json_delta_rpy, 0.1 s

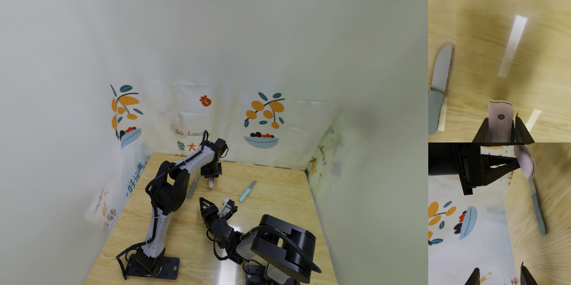R 231 62 111, 81 55 -18, -14 -12 -98, 36. L 387 38 61, 6 0 -100, 16 -99 1, 23. Camera -67 3 838, 67 4 -74, 8 -100 2

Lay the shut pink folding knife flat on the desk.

{"right": {"position": {"x": 1.0, "y": 0.6, "z": 0.0}}, "left": {"position": {"x": 3.9, "y": -5.4, "z": -3.8}, "rotation": {"roll": 0.2, "pitch": -0.3, "yaw": -1.6}, "grip": 0.13}}
